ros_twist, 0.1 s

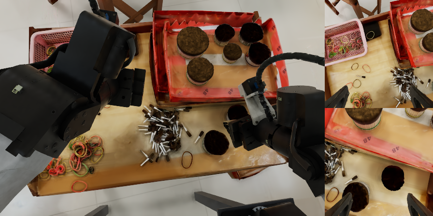R 253 -238 120, 49 12 -86, 25 -97 1, 82. L 347 53 231, 53 -13 -84, -25 -97 0, 92. Camera 151 4 655, 27 -9 -96, -13 -99 6

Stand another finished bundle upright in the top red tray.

right_twist: {linear: {x: -0.077, y: 0.056, z: -0.037}, angular: {x: 0.02, y: 0.00, z: 0.15}}
right_gripper: {position: 0.083}
left_twist: {linear: {x: -0.014, y: 0.073, z: 0.071}, angular: {x: -0.04, y: 0.04, z: 0.04}}
left_gripper: {position: 0.093}
